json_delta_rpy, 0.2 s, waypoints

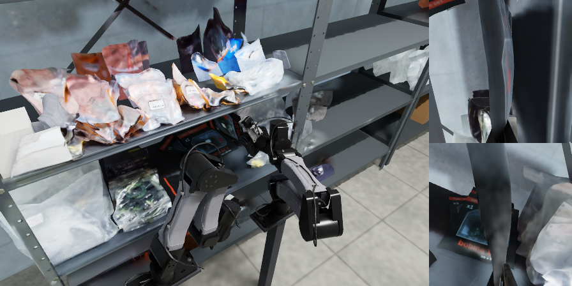R 253 -245 174, 97 11 -21, 18 -92 36, 3. L 176 -5 46, 98 -19 -11, -10 7 -99, 3. Camera -467 357 856, 66 -43 -61, -55 -84 0

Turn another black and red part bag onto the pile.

{"right": {"position": {"x": 0.0, "y": 0.0, "z": -0.2}, "grip": 0.00}, "left": {"position": {"x": 0.0, "y": -1.0, "z": 2.1}, "rotation": {"roll": -0.7, "pitch": 0.1, "yaw": -0.3}, "grip": 0.00}}
